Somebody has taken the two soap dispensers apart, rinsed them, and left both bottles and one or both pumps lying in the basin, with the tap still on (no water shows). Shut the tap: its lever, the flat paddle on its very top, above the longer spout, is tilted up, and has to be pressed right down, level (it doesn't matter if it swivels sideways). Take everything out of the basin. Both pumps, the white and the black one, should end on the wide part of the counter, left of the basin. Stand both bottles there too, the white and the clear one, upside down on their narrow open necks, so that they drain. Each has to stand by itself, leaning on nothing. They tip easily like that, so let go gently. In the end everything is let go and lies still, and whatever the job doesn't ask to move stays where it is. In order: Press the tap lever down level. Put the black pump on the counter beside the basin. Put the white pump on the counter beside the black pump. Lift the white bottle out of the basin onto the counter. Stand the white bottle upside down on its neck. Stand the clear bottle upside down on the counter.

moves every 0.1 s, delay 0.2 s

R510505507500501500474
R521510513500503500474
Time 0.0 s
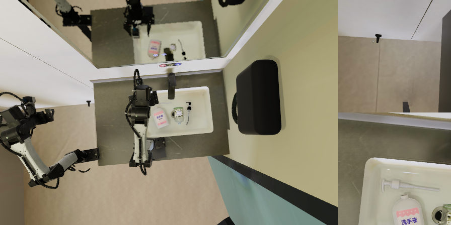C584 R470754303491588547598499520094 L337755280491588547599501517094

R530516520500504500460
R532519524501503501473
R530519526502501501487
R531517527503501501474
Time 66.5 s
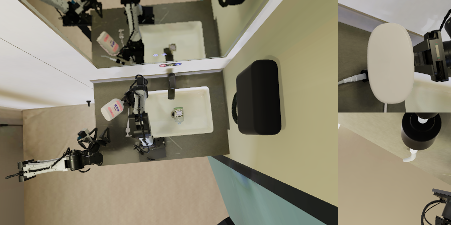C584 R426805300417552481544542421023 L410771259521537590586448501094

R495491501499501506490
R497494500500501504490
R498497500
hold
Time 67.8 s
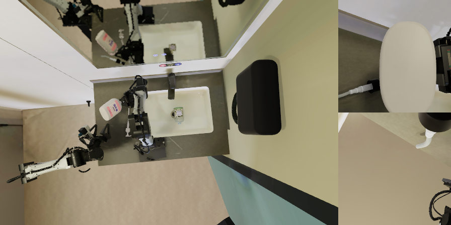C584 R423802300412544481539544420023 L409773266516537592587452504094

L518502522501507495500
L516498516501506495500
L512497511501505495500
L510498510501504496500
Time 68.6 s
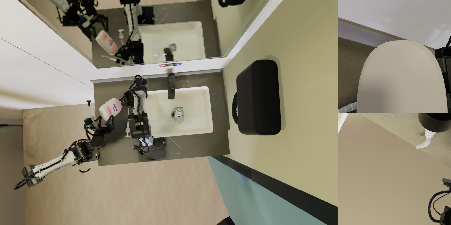C584 R423802300412544481539544420023 L413778278519537591588452502094

L506501511500502496500
L506501511499502496500
L505501509499503497500
L505500509500503497500
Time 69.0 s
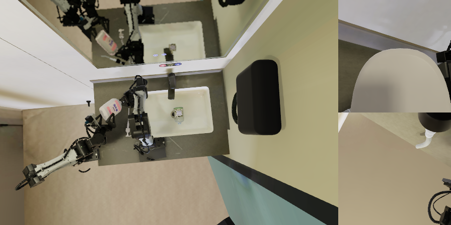C584 R423802300412544481539544420023 L414779280518537591588452502094

L506499509500503496500
L506500510500502496500
L506501510500502497500
L505499508500502497500
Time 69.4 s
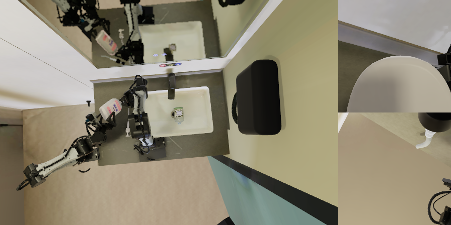C584 R423802300412544481539544420023 L414780283519537591588452502094

L504498506500502496500
L504496504500502496500
L504496504500502496500
L503497504500502496500
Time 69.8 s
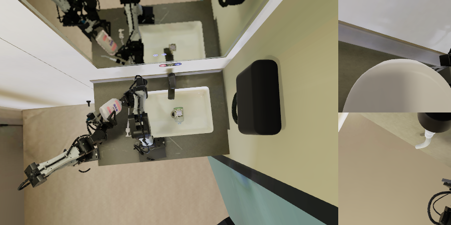C584 R423802300412544481540544420023 L414780284519537591588452502094

L503497504500502496500
L503497503500501497500
L503498501
L502499500
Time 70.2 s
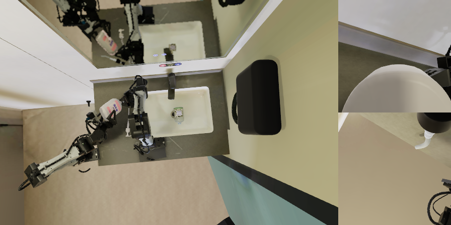C584 R423802300412545481540544420023 L415780285520537591587450501094

L501498500
hold
hold
hold
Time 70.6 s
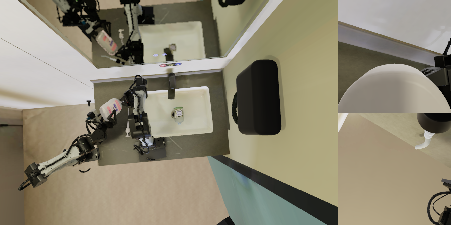C584 R423802300412545481540544420023 L415780285521537590586450500094

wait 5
L500498501500500500491
L500499501500500500491
L500498501501500500482
L500499501500500500482
L500499501500500500482
L500499501500500500482
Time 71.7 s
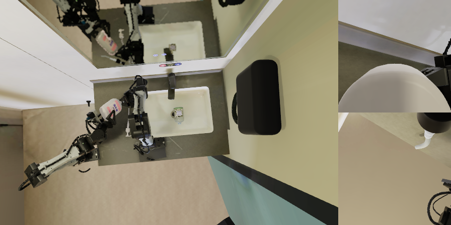C584 R423802300412545481540544420023 L415780285521537590586450500075

L500499500500500500482
L501498500501500499482
L504496499501501498482
L504496499501501498482
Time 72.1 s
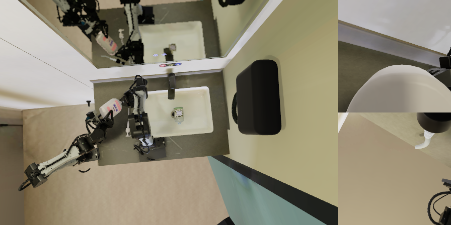C584 R423802300412545481540544419023 L414781285520538590587451502052

L503497500501501498491
L503496500501501498491
L502497500501501498491
L502497500
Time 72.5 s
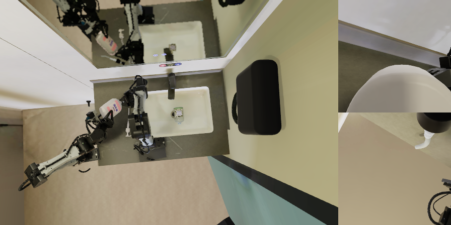C584 R423802300412545481540544419023 L414781285520538590587451502051

L502497500
L502497500
L502497500
L502497500
L502497501
L502497500
L501497501
L502497500
L501497501
L502497500
L501497500
R500500500499500500528 L501497500
R500500500499500500528 L501497501
R500500500499500500524
L494505499499498504490
L492508498498497505490
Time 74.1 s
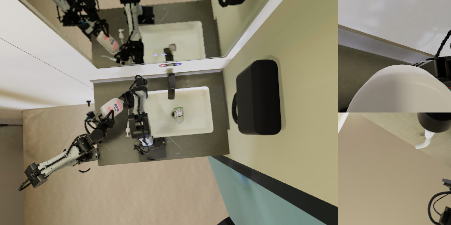C584 R423802300412545482539544419050 L417778285525535590584446498051

L492509499498497506490
L491508499498497506490
L492508499498497505490
R503499501 L493506499498497504490
R506497502 L495504500499498503490
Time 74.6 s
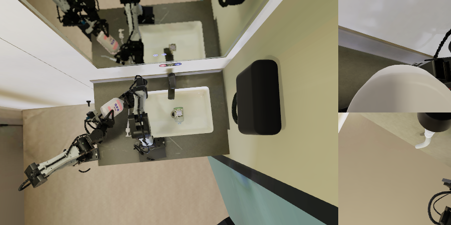C584 R423802300412544481539544419050 L416779285524535591585447498051

R509496503 L498501500
R511495505
R514496506
R515497506 L501498500
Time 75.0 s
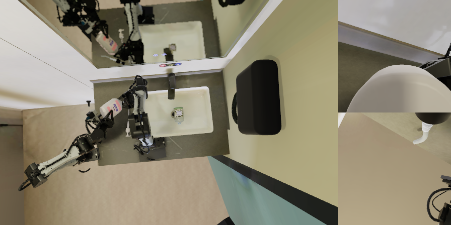C584 R424801299413544480540543419050 L415780285521537590587450501051

R515498505 L499501495497500501490
R515500504 L497503490493500504490
R516501504 L495505484490500506490
R517501504 L494502481488500507490
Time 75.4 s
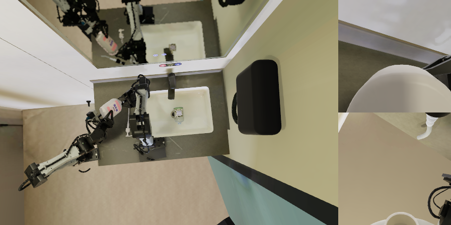C584 R427798300412544482539545420050 L414781285520539590588452502051

R523500503502498495505 L491503478486500508490
R528499502505496492505 L488507476484499510490
R539502498510494487508 L486510474483499511490
R547505493512492484505 L485513473482499511490
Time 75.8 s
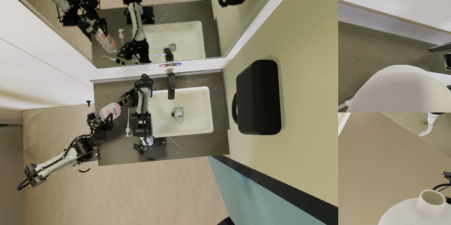C584 R431795302412543483538547420054 L413782280517550585591460506051

R540506490510492485500 L487512478485499509490
R541505486512490484506 L488514477484499510490
R543503484515489483506 L488516474482500511490
R540503485513490484500 L491515477484500510490
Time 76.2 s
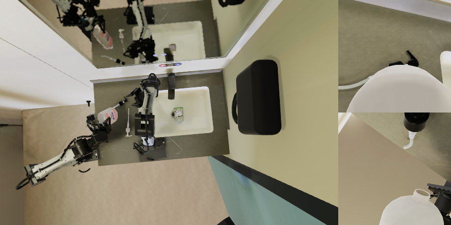C584 R442796302417553484545550426061 L410783274511562578594469511051

R545505484513490483505 L489517474482500511490
R546508481513489482505 L487519472481499513490
R542509481511489484500 L487517473482499512490
R545509479511489483506 L487521473481499513490
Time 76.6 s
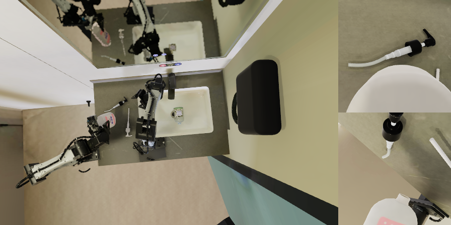C584 R452795299424564488555554437069 L408785268506572570597478514051

R546511476510488483506 L485524473480499514490
R544512476508489484500 L486524475481499514490
R546511477508488484505 L488526480485499512490
R548511477508487484505 L490528484488499510490
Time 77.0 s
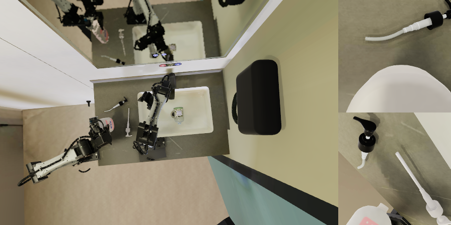C584 R464796297433574494566555448075 L406789262499581559598490516051

R550511477508487484500 L491529487490499508490
R552512478507487485506 L490529488491499508490
R551512480505486486506 L490528489492499507490
R552513482504485487500 L492525491494499506490
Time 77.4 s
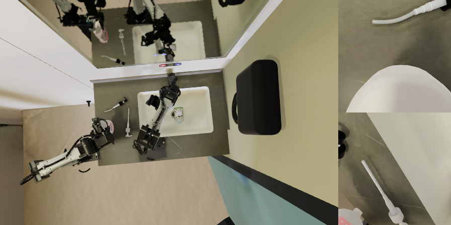C584 R478797293443582499575552459081 L405794260495585553598496517051

R540510486502487489500 L493521492494498505490
R542512490501487491506 L493520493495498505490
R545514491500487491506 L493520493495499505490
R552517491499487491500 L493522493495499505490
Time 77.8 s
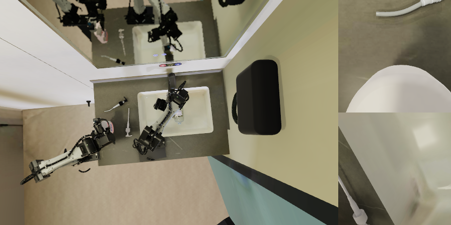C584 R490799290450587501582548469087 L405797259493586551599497517051

R542514490498489492500 L492520492495499505490
R540517491497488493500 L492518492495499505490
R542521492497487493500 L492515492495499505490
R549526492497486493500 L492514492495499505490
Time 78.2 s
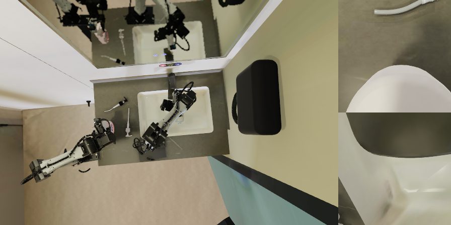C584 R501802290454589500586545477091 L405799260494586551598497517051

R540522491497489494500 L491514492495499505490
R539526494497487493500 L491514492495499505490
R540530497497486492500 L492513493495499505490
R546537499497485492500 L494508494496499504490
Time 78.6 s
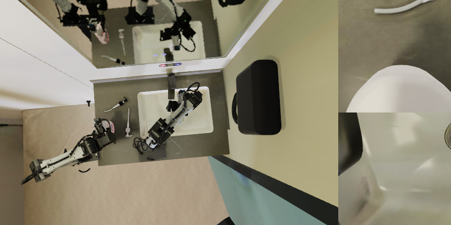C584 R510807289455589495589543484091 L405800259493586550598498517051

R538532497497488493500 L496505496497499503490
R535532498497488492500 L496505496497500502490
R532530500497488492500 L496505496497500503490
R532532502497489492500 L496505496497500503490
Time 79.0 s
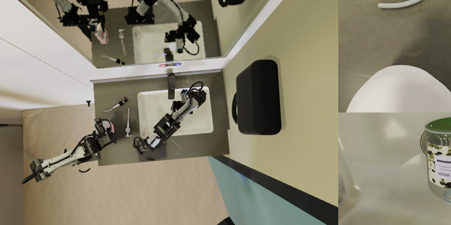C584 R518814290458590490591542493091 L404801259492587549598499518051

R530532501496490493500 L496505496497500503490
R526527499496491493500 L496504496497500502490
R523523499496492493500 L496504496497500502490
R520520499496493493500 L496504496497500502490
